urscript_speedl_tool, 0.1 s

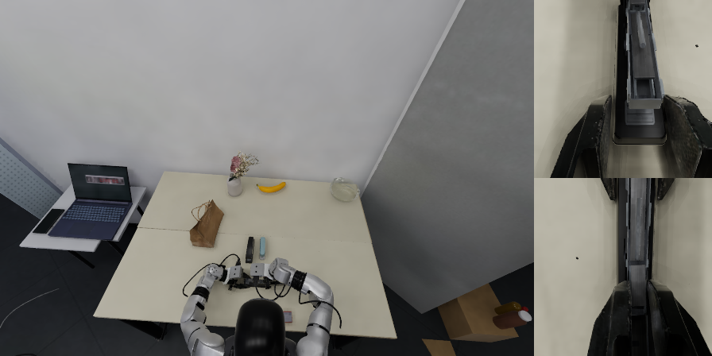R 17 1010 340, -32 95 1, 4 0 100, 8. L -58 1048 344, 86 50 -6, -6 -1 -100, 32. Camera 1057, 2 74 68, 100 -2 0

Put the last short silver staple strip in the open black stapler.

speedl(in_tool([-0.004, -0.001, 0.015, 0.00, 0.00, 0.00]), a=5) # right
rq_move(255) # right
speedl(in_tool([0.000, 0.000, 0.000, 0.00, 0.00, 0.00]), a=5) # left
rq_move(255) # left
